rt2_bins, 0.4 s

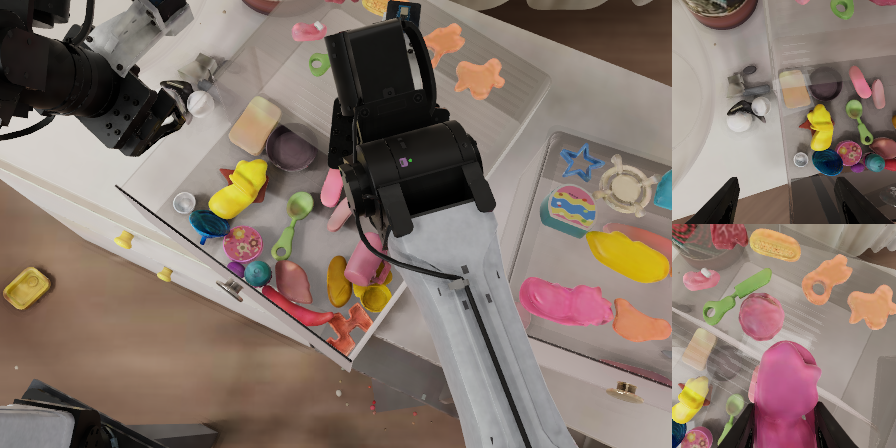R 435 86 188, 54 20 -82, 31 -95 -3, 42. L 353 311 199, 41 -13 -90, -32 -95 -1, 70. Camera 153 7 779, 27 13 -96, 43 -91 0

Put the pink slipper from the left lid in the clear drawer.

0 70 154 121 128 142 54 255 128 128 128 128 128 128 67
